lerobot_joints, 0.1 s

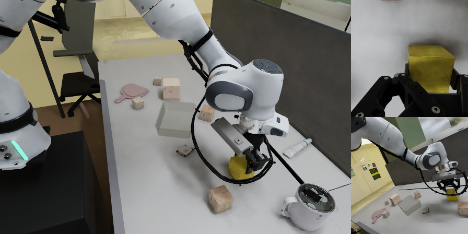R joints -11 51 -11 -92 16 143 -36, 646 -237 47, 0 0 -100, -8 100 0, 60. Camera 283 -641 607, 25 76 -60, 95 -31 1
{"j1.pos": -10.7, "j2.pos": 51.2, "j3.pos": -10.7, "j4.pos": -91.8, "j5.pos": 15.8, "j6.pos": 142.9, "j7.pos": -36.0, "grip.pos": 68}

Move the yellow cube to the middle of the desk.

{"j1.pos": -10.3, "j2.pos": 51.4, "j3.pos": -11.1, "j4.pos": -91.5, "j5.pos": 15.3, "j6.pos": 142.3, "j7.pos": -35.3, "grip.pos": 22}
